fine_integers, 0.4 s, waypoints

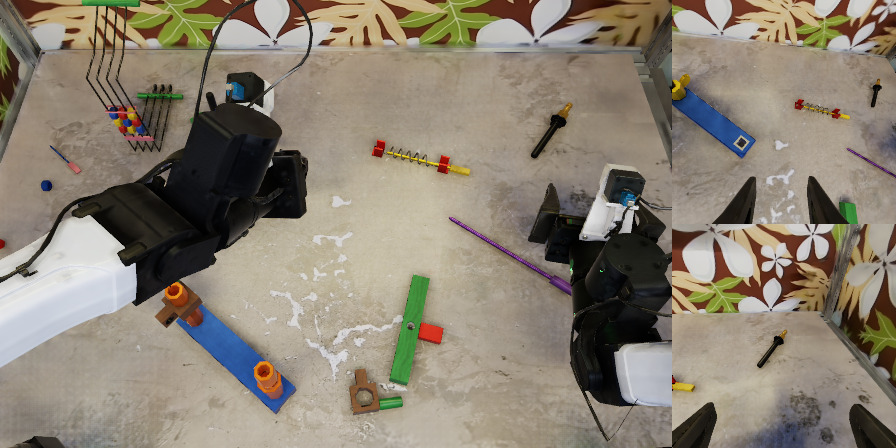R 353 -326 122, 95 -22 -21, -21 -97 7, 93. L 352 61 199, 73 -30 -61, -17 -95 27, 36. Camera -6 -5 720, 48 1 -88, 1 -100 -1
35343,-32618,12161,22963,-1848,18486,9340,35199,6128,19909,25650,-645,11749,3638

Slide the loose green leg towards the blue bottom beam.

35343,-32618,12162,22963,-1849,18487,9340,24162,-3761,12856,28172,-2247,8424,3638
